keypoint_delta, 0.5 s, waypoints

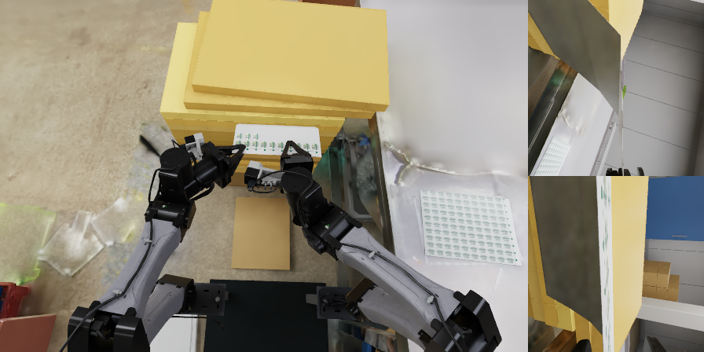R 64 643 315, -12 34 93, 2 -94 34, 32. L -54 652 324, 71 24 67, 1 -94 33, 2. Camera 916, 0 93 36, 100 0 0

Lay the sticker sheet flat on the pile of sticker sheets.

R501509506504485507503511496 L500500500500504499500496501
